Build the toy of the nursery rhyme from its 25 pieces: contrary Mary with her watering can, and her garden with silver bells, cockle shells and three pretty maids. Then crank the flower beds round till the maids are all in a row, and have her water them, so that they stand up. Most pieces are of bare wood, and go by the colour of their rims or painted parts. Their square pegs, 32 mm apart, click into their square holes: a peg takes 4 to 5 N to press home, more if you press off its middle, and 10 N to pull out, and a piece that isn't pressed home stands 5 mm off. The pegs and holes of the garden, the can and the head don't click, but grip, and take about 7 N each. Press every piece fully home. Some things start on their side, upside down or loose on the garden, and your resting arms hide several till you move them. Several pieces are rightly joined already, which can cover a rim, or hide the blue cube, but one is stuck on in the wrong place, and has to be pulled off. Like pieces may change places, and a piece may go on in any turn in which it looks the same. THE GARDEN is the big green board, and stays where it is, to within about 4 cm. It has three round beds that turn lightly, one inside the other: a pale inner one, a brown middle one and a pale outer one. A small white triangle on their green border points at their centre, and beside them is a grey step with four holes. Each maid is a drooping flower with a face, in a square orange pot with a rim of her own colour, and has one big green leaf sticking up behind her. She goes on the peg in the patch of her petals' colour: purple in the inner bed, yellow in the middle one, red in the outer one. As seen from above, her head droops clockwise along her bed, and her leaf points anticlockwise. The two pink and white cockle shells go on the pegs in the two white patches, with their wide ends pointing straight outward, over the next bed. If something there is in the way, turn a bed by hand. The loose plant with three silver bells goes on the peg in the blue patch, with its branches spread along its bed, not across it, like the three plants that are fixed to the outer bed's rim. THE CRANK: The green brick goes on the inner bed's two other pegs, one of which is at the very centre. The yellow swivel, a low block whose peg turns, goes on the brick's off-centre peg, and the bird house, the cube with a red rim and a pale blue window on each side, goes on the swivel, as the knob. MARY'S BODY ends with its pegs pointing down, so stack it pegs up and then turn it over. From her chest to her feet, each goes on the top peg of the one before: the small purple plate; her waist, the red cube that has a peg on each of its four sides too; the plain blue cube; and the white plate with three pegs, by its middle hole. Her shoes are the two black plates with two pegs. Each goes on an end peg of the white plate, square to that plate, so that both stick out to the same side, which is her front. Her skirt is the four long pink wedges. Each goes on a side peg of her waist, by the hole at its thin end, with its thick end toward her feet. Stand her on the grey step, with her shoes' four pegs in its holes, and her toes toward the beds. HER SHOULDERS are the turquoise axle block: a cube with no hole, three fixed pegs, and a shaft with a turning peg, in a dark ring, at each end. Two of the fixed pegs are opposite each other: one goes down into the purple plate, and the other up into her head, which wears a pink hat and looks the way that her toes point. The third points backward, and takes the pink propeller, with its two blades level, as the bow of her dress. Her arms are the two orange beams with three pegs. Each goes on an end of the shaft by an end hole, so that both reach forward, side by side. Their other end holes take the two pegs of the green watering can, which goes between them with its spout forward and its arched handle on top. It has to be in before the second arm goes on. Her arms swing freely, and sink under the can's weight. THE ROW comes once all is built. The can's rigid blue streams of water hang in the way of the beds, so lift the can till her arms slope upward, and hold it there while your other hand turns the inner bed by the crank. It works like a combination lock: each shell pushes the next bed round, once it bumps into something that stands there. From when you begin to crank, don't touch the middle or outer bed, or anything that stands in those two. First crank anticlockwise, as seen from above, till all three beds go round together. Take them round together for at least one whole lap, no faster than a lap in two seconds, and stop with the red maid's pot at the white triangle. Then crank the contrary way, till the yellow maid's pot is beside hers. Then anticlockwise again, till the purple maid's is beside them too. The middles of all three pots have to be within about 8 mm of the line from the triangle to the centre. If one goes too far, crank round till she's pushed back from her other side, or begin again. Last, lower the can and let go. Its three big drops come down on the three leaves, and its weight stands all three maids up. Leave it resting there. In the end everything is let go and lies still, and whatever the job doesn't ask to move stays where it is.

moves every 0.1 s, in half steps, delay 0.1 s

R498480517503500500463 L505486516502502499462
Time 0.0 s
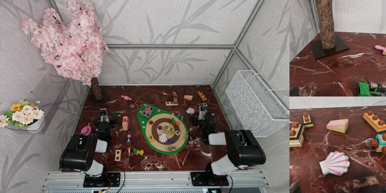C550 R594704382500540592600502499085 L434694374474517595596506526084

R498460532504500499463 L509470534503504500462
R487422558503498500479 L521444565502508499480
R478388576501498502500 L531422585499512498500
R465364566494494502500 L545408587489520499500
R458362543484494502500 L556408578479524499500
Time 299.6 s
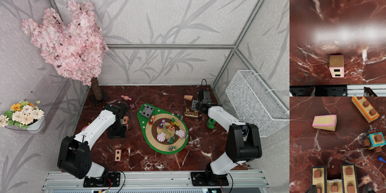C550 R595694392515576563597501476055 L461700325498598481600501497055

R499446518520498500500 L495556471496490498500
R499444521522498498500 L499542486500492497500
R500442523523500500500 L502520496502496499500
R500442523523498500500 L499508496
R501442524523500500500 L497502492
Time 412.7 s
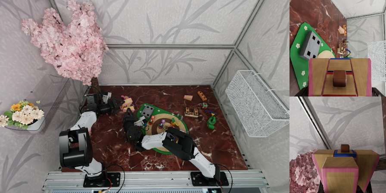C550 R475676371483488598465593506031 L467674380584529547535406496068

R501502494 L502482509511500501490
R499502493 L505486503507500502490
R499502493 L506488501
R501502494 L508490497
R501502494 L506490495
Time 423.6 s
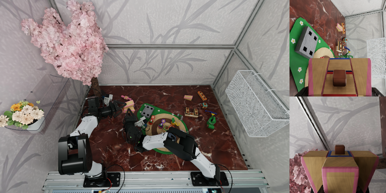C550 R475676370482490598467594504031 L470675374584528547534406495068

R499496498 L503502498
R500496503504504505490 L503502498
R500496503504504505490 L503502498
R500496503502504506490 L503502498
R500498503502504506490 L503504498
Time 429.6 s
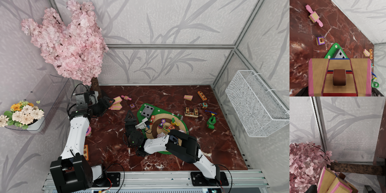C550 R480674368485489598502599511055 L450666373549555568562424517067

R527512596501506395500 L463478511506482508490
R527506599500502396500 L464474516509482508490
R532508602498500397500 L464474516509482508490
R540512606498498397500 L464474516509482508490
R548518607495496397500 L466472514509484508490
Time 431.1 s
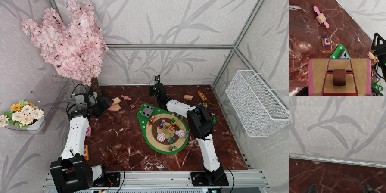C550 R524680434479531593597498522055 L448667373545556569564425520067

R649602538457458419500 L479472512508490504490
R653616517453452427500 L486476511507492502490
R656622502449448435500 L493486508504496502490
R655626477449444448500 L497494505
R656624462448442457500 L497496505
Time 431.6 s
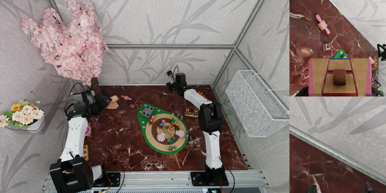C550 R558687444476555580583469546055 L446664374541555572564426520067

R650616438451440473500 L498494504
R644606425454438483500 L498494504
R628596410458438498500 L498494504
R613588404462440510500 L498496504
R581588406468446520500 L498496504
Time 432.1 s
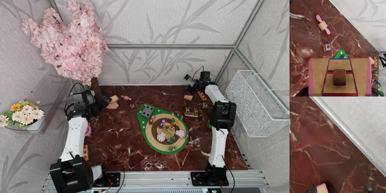C550 R596696436460570559562473574055 L446663374541555572564426520067

R555586408473452527500 L498496504
R513586429476462524500 L498496504
R480582452479470522500 L498496504
R463562468484478515500 L498496504
R463548473485486510500 L498496504
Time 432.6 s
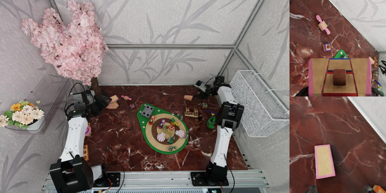C550 R603703429445569547552484584055 L446663374541555573564426520067

R473538475487492505500 L498496504
R480536478487494505500
R484536477485496504500
R484538477485496504500
R486538476485496504500
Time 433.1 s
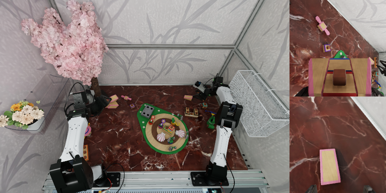C550 R602703429443568547550484585055 L445662374541555573564426520067

R486538476485496504500
R486538476485496504500
R486538476485496504500
R484538477485496504500
R487536477485496504500
R488532481487498503500
R492528486490498503500
R493528488491498502500
R494528489491498502500
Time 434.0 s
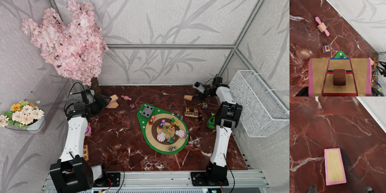C550 R601705428443569544549486586055 L445662374541555573564426520067

R494528489491498502500
R494528489491500502500
R494528489491500502500
R494528489491500502500
R495524491494500502500
R495524491494500502500
R497522492494500502500
R496516495
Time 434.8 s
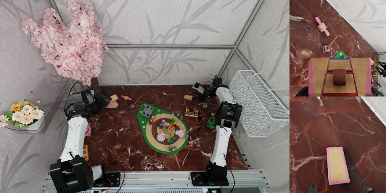C550 R600706427442569543549488586055 L445663374541555573564426520067

R496514495
R496514495
R496514495
R492520496
R486526498494498502500
R483530498494498502500
R483530501494498502500
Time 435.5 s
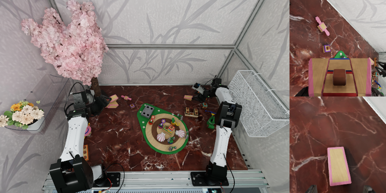C550 R599707427442569542549488587055 L445663374541555573564426520067

R486532501494500502500
R490532500492500503500
R494526499494502502500
R496524498494502502500
R499520498494502502500
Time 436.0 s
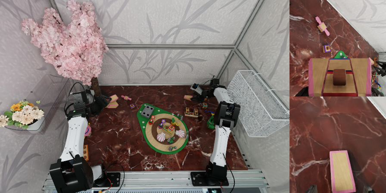C550 R598709427441569542548488587055 L445663374541555573564426520067

R498520497494502502500
R498520497494502502500
R498520497494502502500
R498520497494502502500
R496520495494502502500
R496520495493502501500
R496520495493502501500
R499516496494500502500
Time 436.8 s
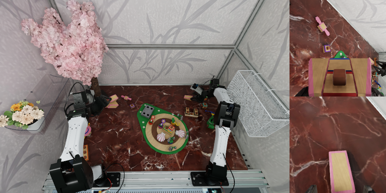C550 R597709428441569542548488587055 L445663374541555573564426520067

R499516496494500502500
R499516496494500502500
R500512497
R500508497
R500506497
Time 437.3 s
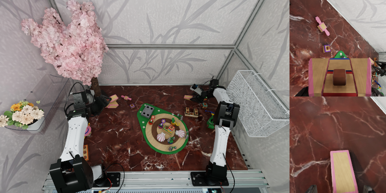C550 R597711427441570541548490587055 L445663374541555573564426520067

R502504499
R502504499
R502504499
R502504499
R502504499
R502504499
R502504499
R502504499
R502504499
R492516509
R482528516
R474538523
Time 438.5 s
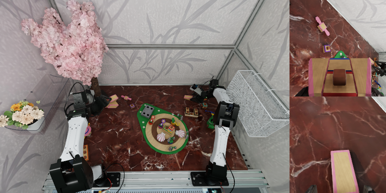C550 R596713428440570540548491587055 L445663374541555573564426520067

R470538523
R477528523
R486516521
R498506517503506498500
R505502513502506496500
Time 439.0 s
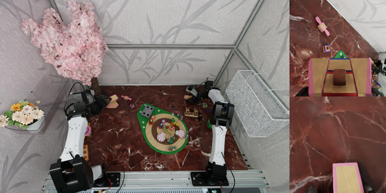C550 R591718430439569539547493588055 L445663374541555573564426520067

R507502509502504496500
R507504505
R507504505
R507504505
R507504505
R507504505
R507504505
R505504503
R505504503
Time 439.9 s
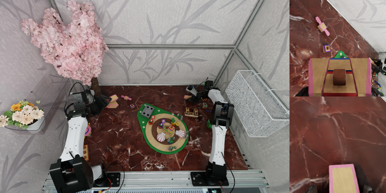C550 R591718431440569540548491587055 L445663374541555573564426520067

R502502503
hold
hold
R501500504
R501498504
R501498504500502500460
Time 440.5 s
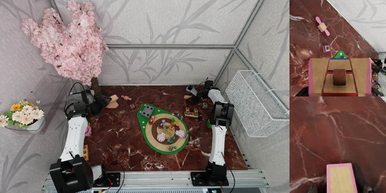C550 R592717432441570541548490587055 L445663374541555573564426520067

R500500500497500500460
R499502498497500500463
R498502497497500500470
R498504494497500500470
R498504494497500500470
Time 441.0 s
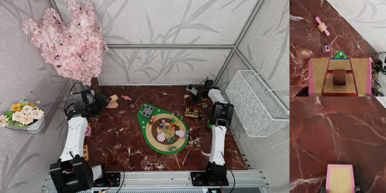C550 R592717433441570541549490587031 L445663374541555573565426519067

R498502494
R498502494
R498502494
R498502494
R498502494
R498502494
R498504494
R498502494
R498502494
R498504494
R498502494
R498502494
R498502494
R498502494
R498504494
R498504494
R498502494
R498502494
R498502494
R498504494
R498502494
R498502494
R498504494
R498502494
R498502494
R498504494 L511504501502508503490
R498504494 L521508501505516506490
R498502494 L540512502509530511490
R498502494 L558516503513542513490
R498478497 L574518500517552515490
R497456500 L580516498520556515490
R476416496501498504490 L579516494521558514490
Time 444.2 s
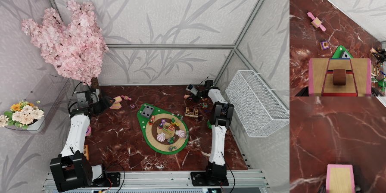C550 R592714433442570541549490587031 L454666376551555566573432500067

R456386489503496508490 L579516491521558514490
R424380471500490513490 L580516488523558513490
R403352464502486516490 L582514484527560512490
R389332460509484521490 L580512483529560511490
R385326453510482523490 L581512480529560508490
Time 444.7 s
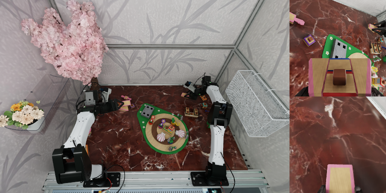C550 R579703429437569535544496590031 L465669375564553555574440472067

R383340442507482525490 L580514475528558506490
R386364432501480527490 L579514474529558505490
R385386422495480527490 L578512469530558502490
R386394416494478528490 L577514468528558501490
R388394410494478528490 L576514464530558499490
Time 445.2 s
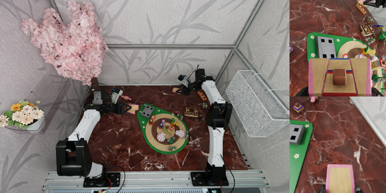C550 R556682418425561526533500594031 L478672372576550541564451441067

R389388404497476528490 L576514461530558497490
R393388399497476528490 L576510458532558495490
R396392393494474528490 L574510455532558492490
R400400388494472528490 L571512452531558491490
R403410383491472527490 L569512451531556488490
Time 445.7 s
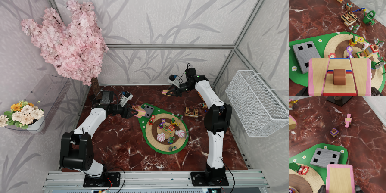C550 R532668398414551508515511598031 L491676367587545522539466414067

R407420375488472527490 L563510453529550488490
R410424372490470526490 L557508456524546486490
R413436373491470525490 L543504458519536488490
R417448375491470525490 L534504463511530489490
R430470392493474521490 L521498468505520491490
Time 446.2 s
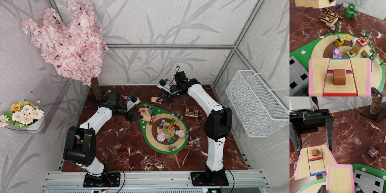C550 R514664374411543485495523597031 L498677364591540511521479404067

R442486413496478518490 L515496473499514493490
R464492447501486514490 L511498476497510492490
R478492469504492512490 L510498477494510492490
R493480488507496512490 L511498476494510492490
R499472496509498511490 L511498476494510492490
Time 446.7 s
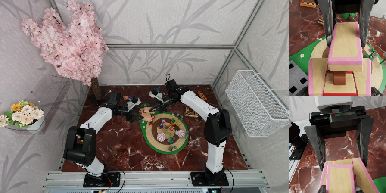C550 R507669365412541477488528595031 L498677364591540511520481404067

R502464496509498511490 L511498476494510492490
R502464493507498509490 L511498476494510492490
R502466493507498509490 L511498476494510492490
R502466493507498509490 L511498476494510492490
R502466493507498509490 L511498476492510493490
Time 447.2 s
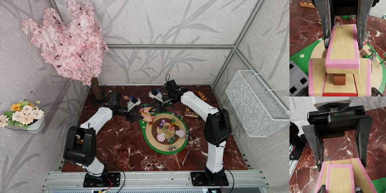C550 R507669366411540478488526596031 L498677363591539510519481404067

R504466492506498508490 L510500477493508495490
R504466492506498508490 L506504482492506496490
R504468492505498509490 L503504485493504498490
R504470492505498509490 L503506485493504498490
R504472492503498508490 L502506486493504498490
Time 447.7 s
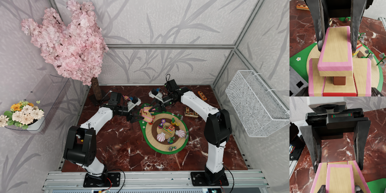C550 R507668366411540478487525596031 L499676362592537508516481403067

R504472492505498506490 L502506486493504498490
R504472492505498506490 L503506488494502499490
R504472492505498506490 L503506488493502501490
R504472492503498508490 L501506489493502501490
R504472492503498508490 L501506489493502501490
R504472492505498506490 L501506489493502501490
R504472492505498506490 L503506490494502499490
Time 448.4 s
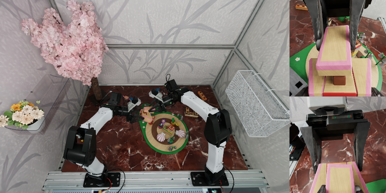C550 R507668366411539478487525596031 L499676362592537507516480403067

R504474492505498506490 L503504490494502499490
R504474492505498506490 L503504490494502499490
R504474492505498506490 L503504490494502499490
R504474492504498505490 L503504490494502499490
R504472492504498505490 L503504490494502499490
R502476493502498506490 L503504490494502499490
R503478495502498506490 L501504492
R502480496504498505490 L499504493
R502480496 L499504496
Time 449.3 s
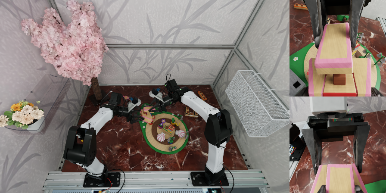C550 R507667365411539477487525596031 L500677361593537506515479403067

R502480496 L500504497
R502480496
R502480496
R502480496
R502482496
R503484498
R503490500
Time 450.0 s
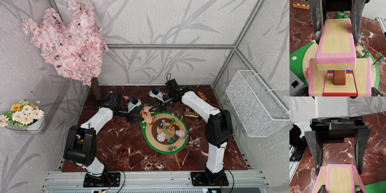C550 R507665365410538477486524596031 L500677361593537506515478404067

R501494502
R500496503
R500496503
R500496503 L502496503497500500490
R500496503 L505490503
R500496503 L507486505496500498490
R501496504 L508482507
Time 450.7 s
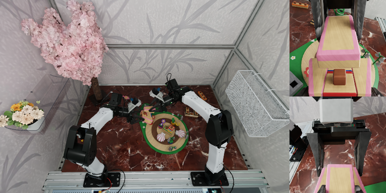C550 R507665364410538477486524596031 L500677360593537505514477404067

R501496504 L505480509
R501496504 L503480510
R500496503 L502482509
R500496503 L502482509
R500496503 L502484509
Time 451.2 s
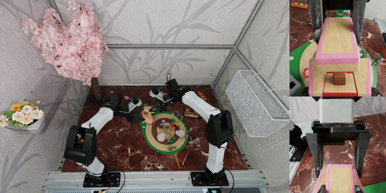C550 R507665364410538477486524596031 L500677360593537504514475404067

R500496503 L502484509
R500496503 L502484509
R500496503 L502484509
R500496503 L502484509
L502486509
L501490504
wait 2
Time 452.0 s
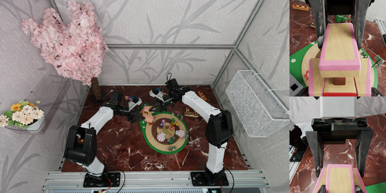C550 R507665365410538477485524596031 L501675361593536505514476404067

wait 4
L500496503
L498496504
L497494502502498499490
L497498502
L496500501
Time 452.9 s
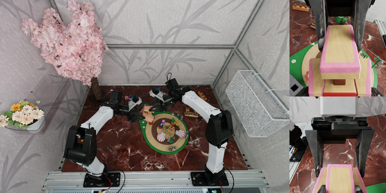C550 R507665365410538477485523596031 L501674361593536505515476404067

L496500501
L496500501
L496500501
L496500501
hold
L498498501
L500494500
L500494500
L500492500499500498490
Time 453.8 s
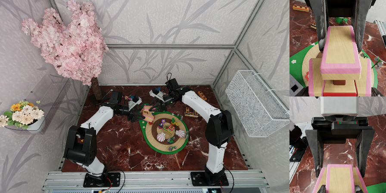C550 R507664365410538477485523596031 L501674362593536505515476404067

L500492500
L500492500
L500494500
L500494500
L500494500
L500494500
L498494501
L498494501
L500494500
L500496500
L498496501
L500496500
L500496500
L500496500
L498494501
L498496501
L500494500
L500494500
L500496500
L498496501
L498496501
L498496501
L500496500
L498496501
L498496501
L498494501
L500494500
L500494500
L498492501
L498492501
L500494500
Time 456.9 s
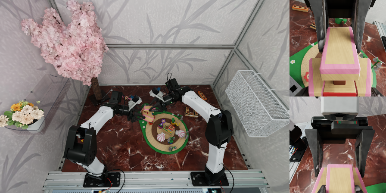C550 R507664365410538477485523596031 L501673362593535505514475404067

L500494500
L500496500
L500496500
L500496500
L500496500
L500496500
L500496500
L500496500
L500496500
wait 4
L502496499
L503494500
L504492502
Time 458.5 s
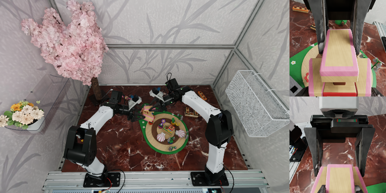C550 R507664365410537477485523596031 L501672362593535505514476404067

L502494503
hold
hold
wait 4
L502498503
hold
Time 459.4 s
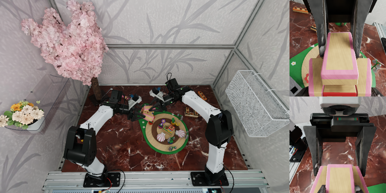C550 R507664364410537477485523596031 L501671362594535505514475404067

L502500503
hold
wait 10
R502510496496500495490 L505484503506502495490
R501516492492500493490 L509464505513506490490
R501534489487500487490 L514444505519508485490
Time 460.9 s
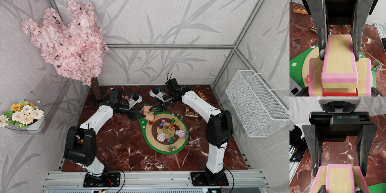C550 R507664365410538477485523596031 L502671362593535505515476404067

R502552486485502481490 L515426506528512481490
R502568480485502474490 L518408504531514478490
R503584472483502465490 L518390501533516474490
R503580475480498465490 L518396501537518476490
R503580478476496463490 L518398501544522478490
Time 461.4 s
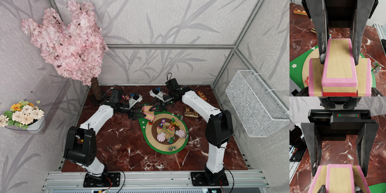C550 R507664365410538477485523596031 L502669363594535505515476404067

R503584478472498468490 L517402499546520474490
R504596476467502475490 L516412498548520470490
R505602471469506476490 L518420491542520467490
R505602468473508478490 L518418491538518465490
R507588467479508473490 L519404492537518469490
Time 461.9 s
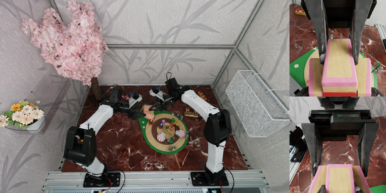C550 R507666365410536475483524596031 L502671363593535506516474405067

R507572469485506468490 L519388498536518472490
R501538482491502476490 L511410501531514478490
R499514493495500487490 L507438505524510486490
R499496496499500493490 L502462503514508492490
R499486498502500499490 L497488500504504499490
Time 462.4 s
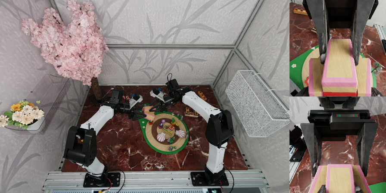C550 R508665365410537477485523596031 L503670363594534506515476404067

R498492497 L496494498
R498496497500500500490 L496498498
R498498497 L496498498
R498498497 L496498498
R498498497 L496498498
